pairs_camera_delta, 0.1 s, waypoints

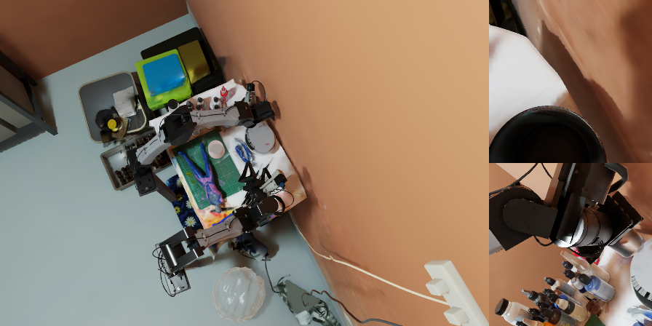R 45 17 1267, -6 -92 39, 67 25 70, 92. L 24 -250 1498, 2 -48 88, 100 1 -2, 81. Camera 1450, 0 -27 -96

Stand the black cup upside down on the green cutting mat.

R: position x=+0 y=+0 z=+0 rotation rx=+0.0 ry=-0.2 rz=+0.1 grip=+1 | L: position x=-8 y=-1 z=+20 rotation rx=-1.4 ry=-2.1 rz=+0.2 grip=-1
